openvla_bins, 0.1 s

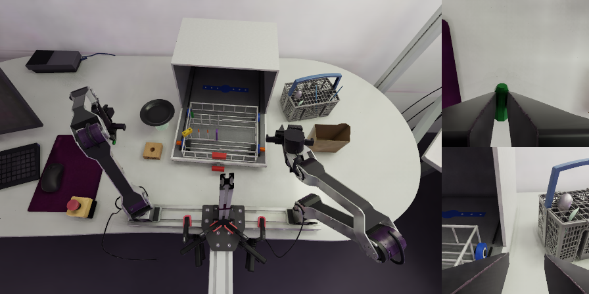R 248 -74 873, 8 -63 77, 100 8 -4, 29. L -463 -36 991, 2 60 80, 100 3 -5, 11. Camera 920, 1 -48 -88

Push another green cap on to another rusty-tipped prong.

128 128 128 128 128 128 87 138 127 124 135 131 128 0
